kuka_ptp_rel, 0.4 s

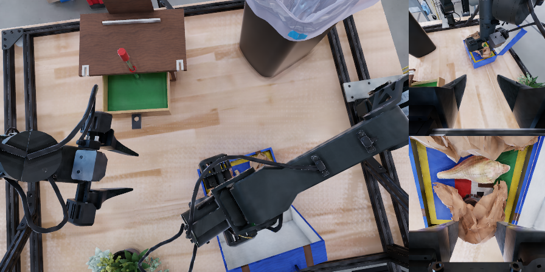R joints 21 123 100 -57 1 10, -162 -34 82, -4 17 -98, -98 -20 1, 45. L joints -13 68 54 -32 2 1, -80 130 217, -18 -68 -71, -97 25 1, 58. Camera -121 -3 697, 17 -3 -98, -15 -99 0

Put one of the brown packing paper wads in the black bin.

R: PTP_REL {A1 -0.14, A2 -1.42, A3 6.32, A4 -7.42, A5 -0.50, A6 -4.42}
R: GRIP(34.5)
L: GRIP(59.3)
